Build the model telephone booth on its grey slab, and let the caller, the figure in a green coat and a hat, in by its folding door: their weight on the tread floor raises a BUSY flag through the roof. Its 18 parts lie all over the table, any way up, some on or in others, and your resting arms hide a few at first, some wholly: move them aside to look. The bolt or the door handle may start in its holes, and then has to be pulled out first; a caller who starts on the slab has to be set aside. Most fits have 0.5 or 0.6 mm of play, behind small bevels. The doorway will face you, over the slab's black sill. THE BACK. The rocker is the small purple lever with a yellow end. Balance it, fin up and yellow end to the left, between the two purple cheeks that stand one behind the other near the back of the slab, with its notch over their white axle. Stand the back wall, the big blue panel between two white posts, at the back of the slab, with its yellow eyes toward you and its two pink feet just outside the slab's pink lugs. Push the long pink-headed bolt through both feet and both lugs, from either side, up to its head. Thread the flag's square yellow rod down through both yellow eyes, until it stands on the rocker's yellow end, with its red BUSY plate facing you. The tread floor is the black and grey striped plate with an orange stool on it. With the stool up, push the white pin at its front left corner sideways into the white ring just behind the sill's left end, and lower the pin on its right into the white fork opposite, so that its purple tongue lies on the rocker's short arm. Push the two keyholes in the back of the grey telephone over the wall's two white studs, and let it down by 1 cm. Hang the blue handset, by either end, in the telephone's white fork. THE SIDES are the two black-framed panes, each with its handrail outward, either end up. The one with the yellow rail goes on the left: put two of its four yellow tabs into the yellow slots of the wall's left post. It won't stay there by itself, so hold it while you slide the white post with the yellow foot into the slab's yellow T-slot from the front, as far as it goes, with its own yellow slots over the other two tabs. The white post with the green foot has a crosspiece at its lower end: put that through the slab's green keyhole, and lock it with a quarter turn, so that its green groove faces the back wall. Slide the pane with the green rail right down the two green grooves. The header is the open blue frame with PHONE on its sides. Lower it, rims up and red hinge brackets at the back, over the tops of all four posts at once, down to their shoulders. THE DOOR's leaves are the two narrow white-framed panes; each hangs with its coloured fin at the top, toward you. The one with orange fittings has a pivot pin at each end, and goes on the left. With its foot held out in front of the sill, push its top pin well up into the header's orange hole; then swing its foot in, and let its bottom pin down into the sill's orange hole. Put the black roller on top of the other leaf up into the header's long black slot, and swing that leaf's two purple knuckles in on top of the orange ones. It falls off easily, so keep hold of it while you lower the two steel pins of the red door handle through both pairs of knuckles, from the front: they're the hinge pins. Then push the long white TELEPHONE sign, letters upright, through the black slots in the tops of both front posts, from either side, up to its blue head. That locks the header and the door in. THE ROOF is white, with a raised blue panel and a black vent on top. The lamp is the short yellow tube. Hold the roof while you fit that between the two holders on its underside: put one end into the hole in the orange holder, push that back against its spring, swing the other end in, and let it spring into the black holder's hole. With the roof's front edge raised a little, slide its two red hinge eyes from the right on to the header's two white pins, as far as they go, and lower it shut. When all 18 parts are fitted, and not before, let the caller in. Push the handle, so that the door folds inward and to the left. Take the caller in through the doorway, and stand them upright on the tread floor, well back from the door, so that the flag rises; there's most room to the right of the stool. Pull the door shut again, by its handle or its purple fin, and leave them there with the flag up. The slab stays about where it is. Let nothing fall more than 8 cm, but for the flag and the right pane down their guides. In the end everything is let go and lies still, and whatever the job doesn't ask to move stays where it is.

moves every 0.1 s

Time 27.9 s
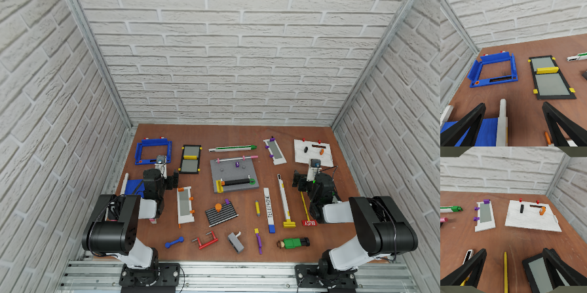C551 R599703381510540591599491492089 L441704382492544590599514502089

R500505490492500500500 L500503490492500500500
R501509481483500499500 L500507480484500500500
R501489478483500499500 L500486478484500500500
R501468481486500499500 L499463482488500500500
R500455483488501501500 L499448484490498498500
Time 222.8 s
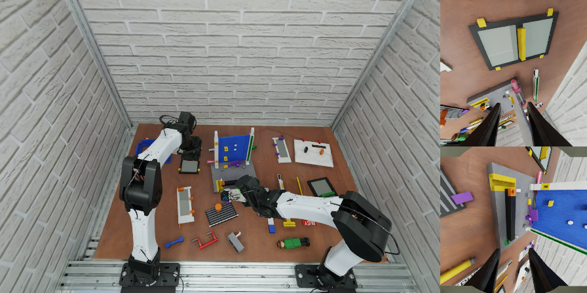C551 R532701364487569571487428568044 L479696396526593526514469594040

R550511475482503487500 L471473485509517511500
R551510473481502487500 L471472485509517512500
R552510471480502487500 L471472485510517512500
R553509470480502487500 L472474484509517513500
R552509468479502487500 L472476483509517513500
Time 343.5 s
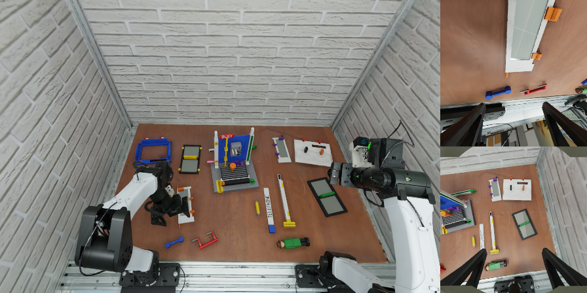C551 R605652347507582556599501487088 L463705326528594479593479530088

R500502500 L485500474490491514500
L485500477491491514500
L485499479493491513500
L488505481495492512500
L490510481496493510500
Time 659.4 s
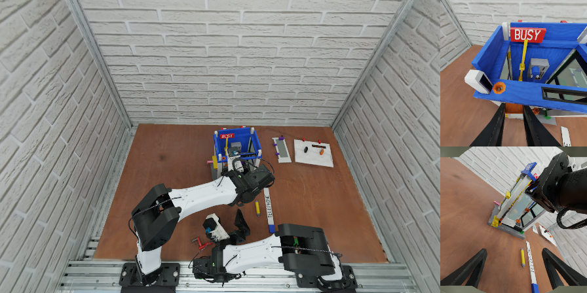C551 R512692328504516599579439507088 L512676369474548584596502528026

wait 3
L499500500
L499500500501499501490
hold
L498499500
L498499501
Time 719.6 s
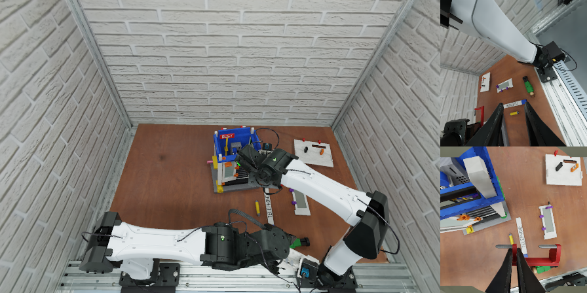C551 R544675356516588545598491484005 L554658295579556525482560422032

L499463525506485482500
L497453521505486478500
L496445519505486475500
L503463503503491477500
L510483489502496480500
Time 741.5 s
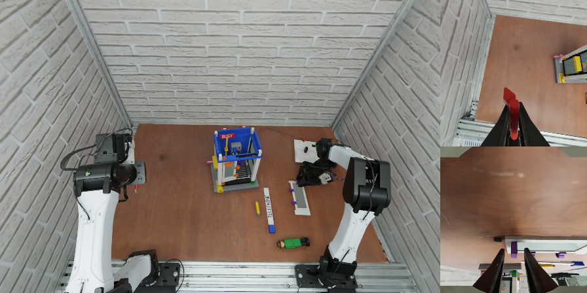C551 R593719377466594501500501400030 L435653346492583555599500515011

R499502501500500500470
R500500501500500500470
R500500501500500500488
R500500501500500500492
R500500500500500500492
R500500501500500500492
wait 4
R499493497498500500492 L500494515508501503491
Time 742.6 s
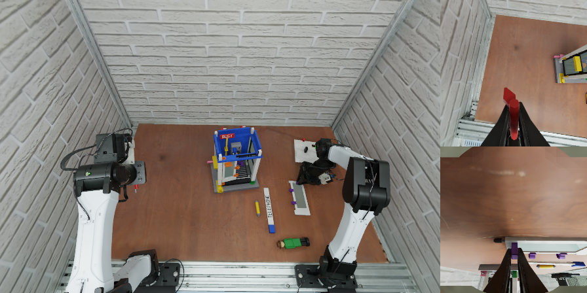C551 R593719377466594501500501400009 L435653347492583555599500515011

R499487493497500500492 L500489530515502507491
R499486492496500501492 L499489530515502507491
R500481493 L506493534517503509491
R500477495499501500492 L512495537519504510491
R501478497 L513497533517504509491
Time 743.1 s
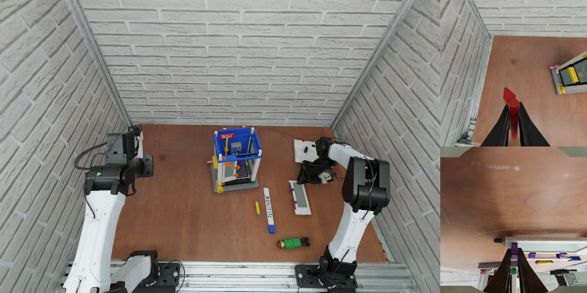C551 R593717376465594498500498400009 L440652357492572568600505507011

R501476498502500499492 L516495533518504508491
R500472502504500499492 L521493532521504508491
R500470504505500499492 L525495530520505508491
R498467505508499497492 L528496525521505506491
R496466506511498495492 L529492523522504505491
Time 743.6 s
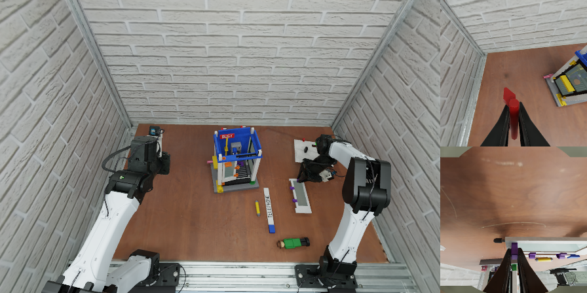C551 R592713377466594499501500400009 L452655367496559581599511497011

R495467505512498494492 L531492520522504504491
R490465504515497493492 L534491514523504502491
R487465502517496492492 L535491509524504500491
R484465502518496492492 L535491505524504499491
R482462502520496493492 L535489500524504496491
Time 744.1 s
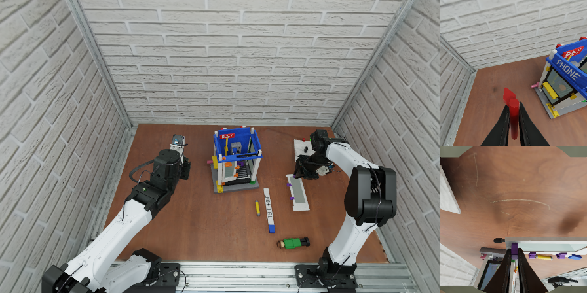C551 R585704377473596512508514401009 L469659369506541591598515487011

R482462502521496494492 L534487495524503495491
R482462500521496494492 L534488491523503493491
R482461499522496495492 L531487484523503491491
R481460498523496496492 L527488480522503489491
R482461497522497496492 L523488477521502487491
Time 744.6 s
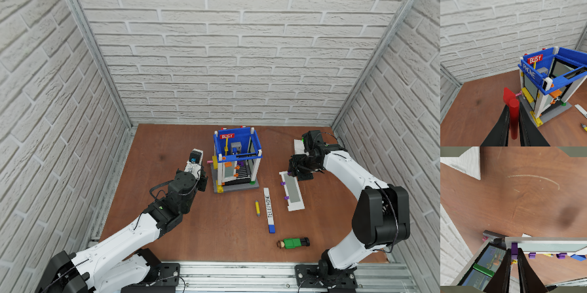C551 R575694374477593528518533407009 L486661363520521596597512477011

R481459496524497498492 L521486474520503484491
R480457495526497499492 L520486471518504482491
R484461495523498499492 L514486474516503483491
R486461497523498501492 L517490480513503483491
R487463499523499502492 L522496486511504484491
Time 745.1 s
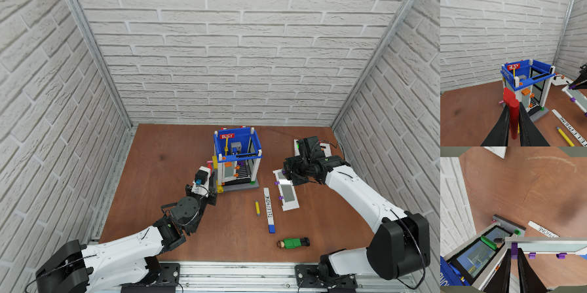C551 R567684368475585546525551418009 L497661352532501595595501468011

R487464496523499502492 L530504487509506485491
R489466498520499502492 L522504490507505487491
R487462499523499505492 L517506492505503490491
R484460497525499507492 L516509494503502492491
R484462496523499507492 L515515495501502496491
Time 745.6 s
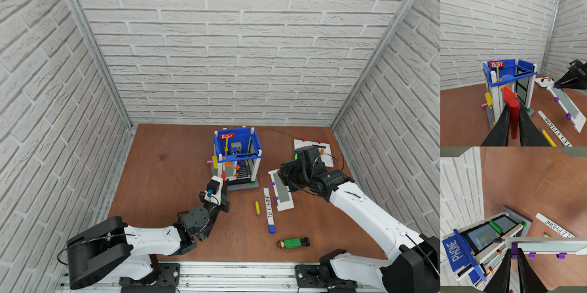C551 R560678363470575558528566430009 L509668349540496592592496460011

R478459498525498510492 L512520498500502499491
R474458502527498513492 L508517501500501500491
R471464500526497514492 L507515503
R470463501526496516492 L508513504500500500491
R474463504525497516492 L507511506500500500491
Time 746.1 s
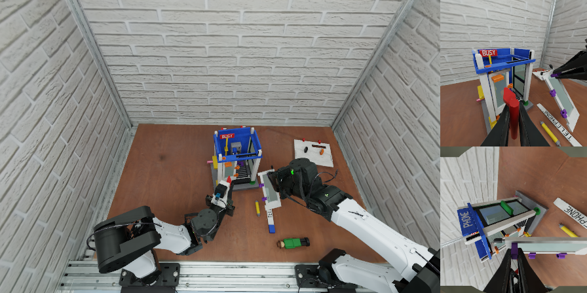C551 R548674359457560568526580446009 L514677350541500591591499459011

R476464504523498516492 L508510508500500500491
R479466505522498515492 L505505506
R481467506521499515492 L503502503
R485468508520499515492 L499497502
R486469508519500514492 L499496502
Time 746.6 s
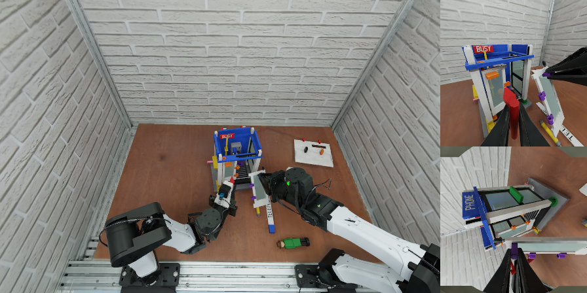C551 R540674358448545572519589458009 L516680351542501591591500458011

R486471509518500514492 L499497502
R486474509518499514492 L499498502
R488476509518500514492 L499499501
R489475508518499515492
R489474507519499515492
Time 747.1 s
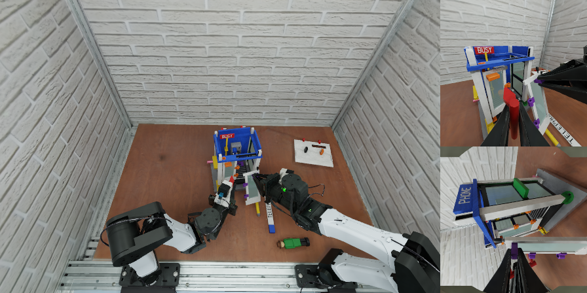C551 R535677359443535575513593467009 L516679352542500591591499458011

R490474506519499515492
R492479503518498514492
R494483501516498512492
R496485501513499510492
R497483502511498508492
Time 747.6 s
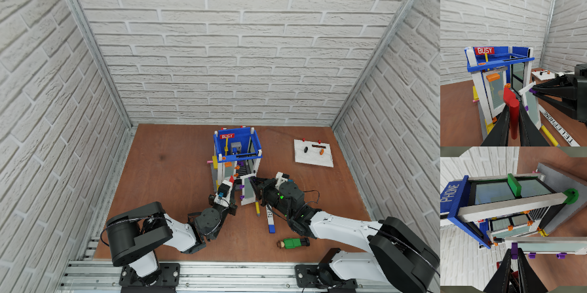C551 R533684360441528576509596472009 L516679352542499591591499458011

R497480502510499507492
R498479504509499506492
R500481505508499505492
R500481507507499504492
R500478508508499505492
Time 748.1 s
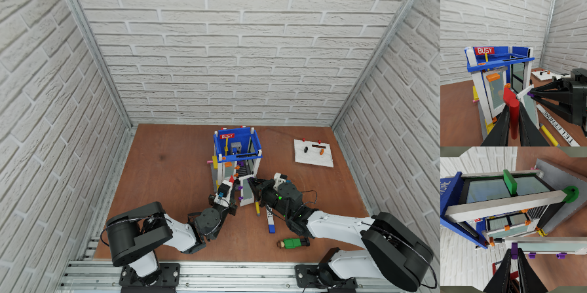C551 R532686360439528574510595471009 L516679352542499591591499458011

R500476510509500505492
R500473512509500505492
R499470513510500506492
R499470514510501506492
R499471512510501506492
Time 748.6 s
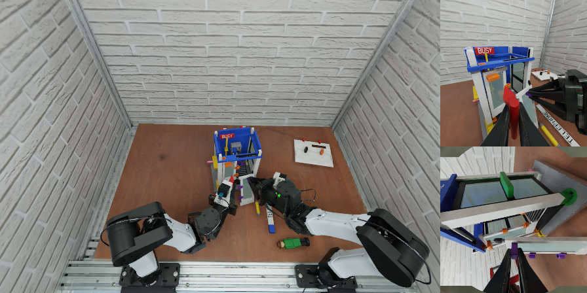C551 R532687361440530574510595470009 L516679352542499591591499458011

R499470510511500506492
R500470509510500506492
R500470508510500505492
R500470508510500505492
R500470508510501505492
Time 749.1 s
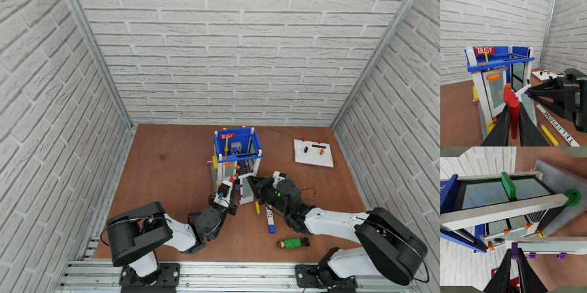C551 R532686362439528574509595471009 L516679352542500591591499458011

R500472506510500505492
R500476504508500504492
R500482502506500503492
R500487501504500502492
R500495500
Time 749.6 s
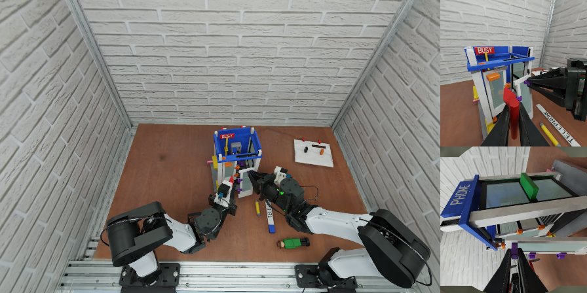C551 R532679364438519576505598479009 L516679352542500591591499458011

hold
R500503499
R500503499
R500503499
R500503499
R500503499
R500503499
R500503500
R501503500
R500503500
R500503499
R500503499
R501503500
R501503500
R500503502
R500503504
R500502506
R500502508
R499501510
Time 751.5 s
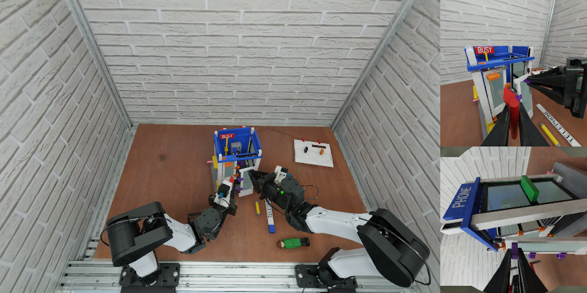C551 R532680365439519577505598479009 L516679352542500591591499458011

R498500510499500501492
R497500510
R498500510
R498499510
R498499510
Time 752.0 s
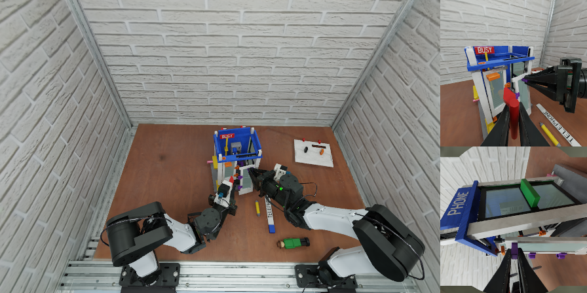C551 R532680368439520577505597478009 L516679352542500591591499458011

R497497508501499501492
R497495507502499502492
R498493505503499502492
R498491505505499502492
R498490505505500502492
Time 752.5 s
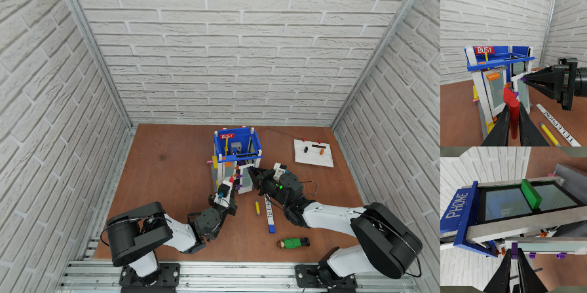C551 R532680369439519577505598479009 L516679352542500591591499458011

R498490505506500502492
R498492505506500501492
R499493505506500501492
R499495505506500501492
R499495504506500501492
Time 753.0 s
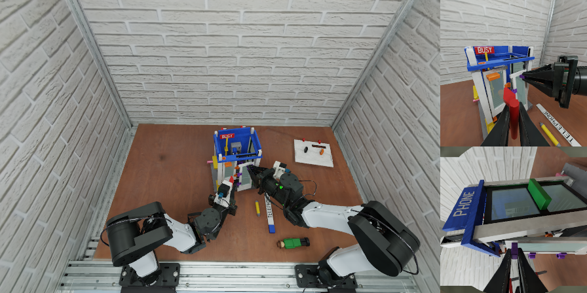C551 R531678370438515577503599483009 L516679352542500591591499458011

R500496504506500501492
R501497503506500501492
R501498503506500501492
R501499502505500500492
R502501502505500500492
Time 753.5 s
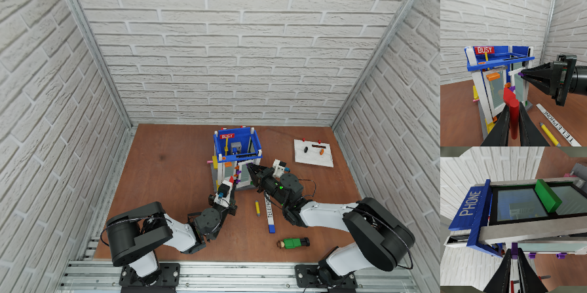C551 R531677371438510578502599489009 L516679352542500591591499458011

R502501501505500500492
R502502501504500500492
R502502500
R502502500
R502503500
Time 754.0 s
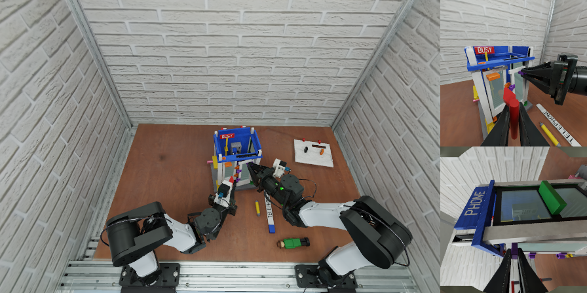C551 R531676371438507578501600492009 L516679352542500591591499458011

R501504500
R500502500
hold
hold
hold
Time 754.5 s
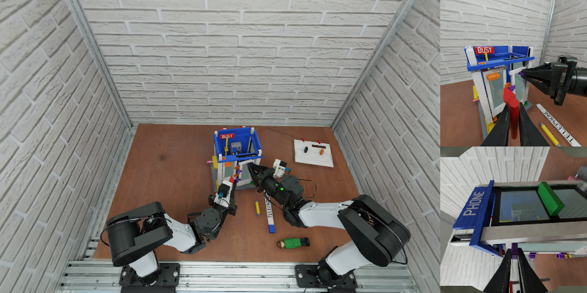C551 R532677371438507578502600493009 L516679352542500591591499458011

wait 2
R500500500
R500499500
R500498500
R500497500
R500496500
R500496500
R500495500
R500493500
R500493500
R500491500
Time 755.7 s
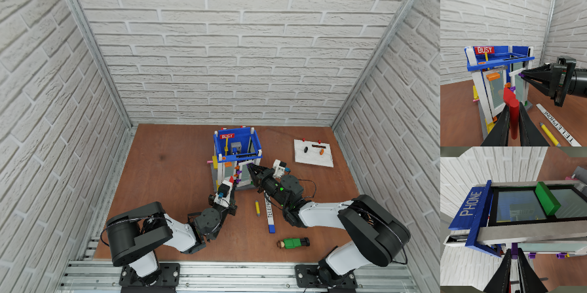C551 R532678371438508578503600492009 L516679352542500591591499458011

R500490500
R500489500
R500489500
R500489500
R499489501
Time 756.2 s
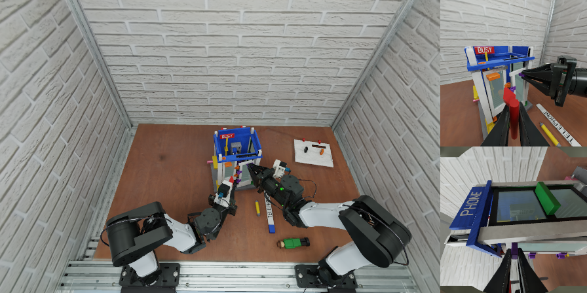C551 R532677371438508578503600492009 L516679352542500591591499458011

R499489501
R499489501
R499491501
R499494501
R499497501
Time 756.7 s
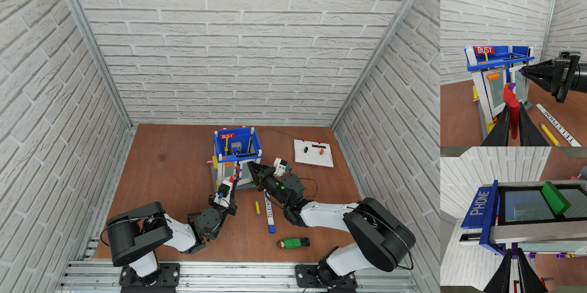C551 R532675371438507578502600493009 L516679352542500591591499458011

hold
R500498500
R500496500
R500495500
R500495500
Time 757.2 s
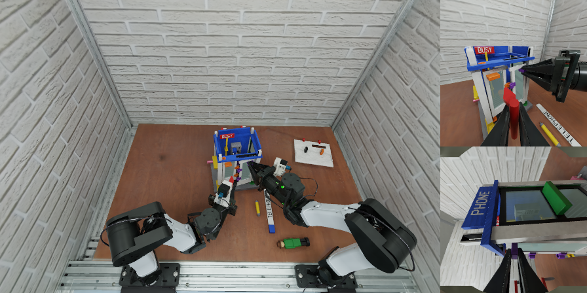C551 R532674371438507578502600492009 L516679352542500591591499458011

R500496500
R500497500
R500498500
R500498500
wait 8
R500500500501500500492
R500500500502501500492
R501500501
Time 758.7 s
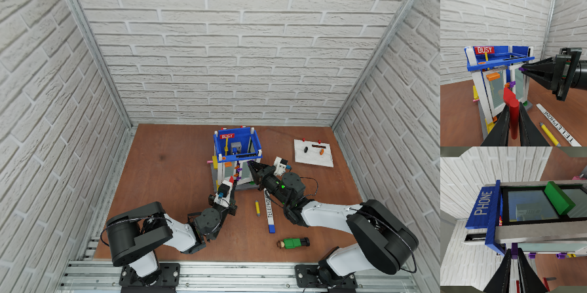C551 R532673371438507578502600493009 L516679352542500591591499458011

R501500501503502501492
R501501501503502500492
R501504501503502500492
R502508501502503499492
R502509501501503499492
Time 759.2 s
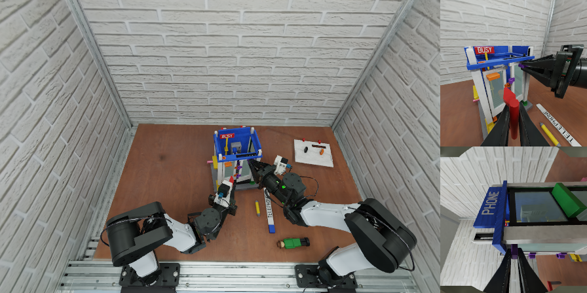C551 R532671372439503579501600497009 L516679352542500591591499458011

R503509500501503499492
R503509500501504499492
R502508500501503500492
R502507500501503500492
R501505500
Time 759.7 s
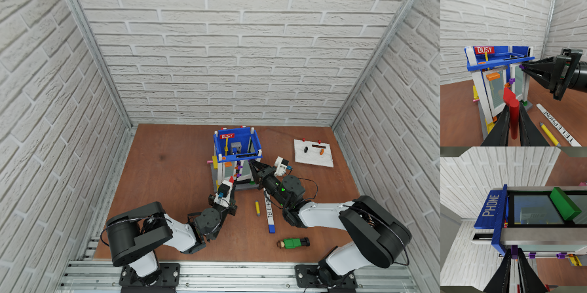C551 R532672372442500581500600500009 L516679352542500591591499458011

R501504500
R500504500
R499504499
R499503499
R499504499
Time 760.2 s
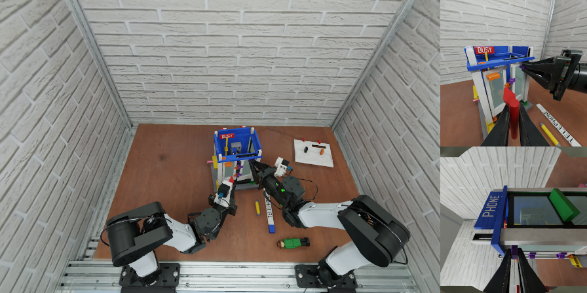C551 R533672372442499582500600501009 L516679352542500591591499458011

R500503499
R500503500
R500503500
R499502500
R499502500
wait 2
R499501500500500499492
hold
R499501500501501500492
hold
